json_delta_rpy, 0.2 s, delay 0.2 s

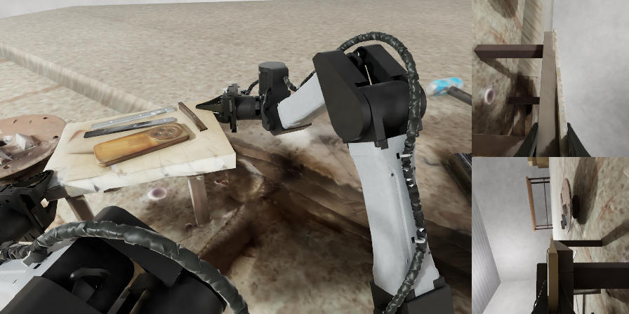R 459 85 90, 13 99 -5, -6 -4 -100, 7. L 213 324 85, 99 -12 -5, 5 6 100, 27. Camera -154 0 408, 80 1 -61, -1 -100 -2

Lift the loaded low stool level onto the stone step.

{"right": {"position": {"x": 0.2, "y": 0.6, "z": 0.6}, "rotation": {"roll": 0.0, "pitch": 0.1, "yaw": 0.0}, "grip": 0.00}, "left": {"position": {"x": 0.4, "y": -0.6, "z": 1.1}, "rotation": {"roll": -0.1, "pitch": 0.1, "yaw": -0.3}, "grip": 0.00}}
